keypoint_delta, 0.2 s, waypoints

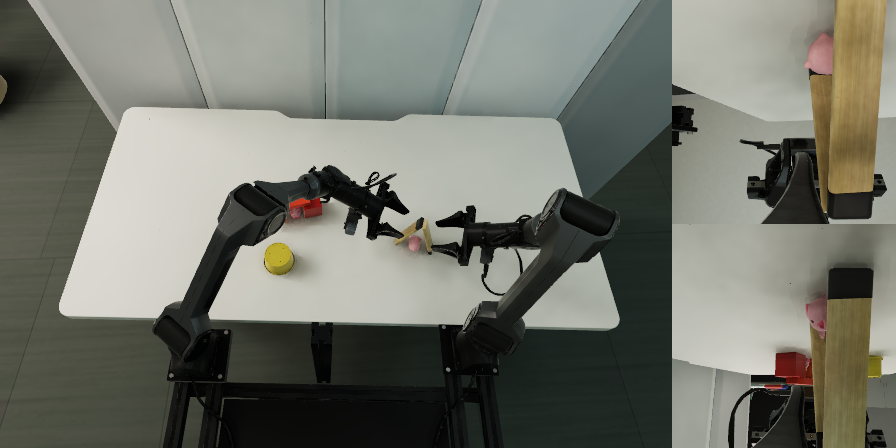R 277 930 459, -80 56 22, -27 0 -96, 65. L 179 920 490, 84 49 -23, 26 0 97, 64. Camera 1021, 2 88 47, 100 -2 0

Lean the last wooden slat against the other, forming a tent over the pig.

R538476487498499495501499504 L449468508505495499499495491
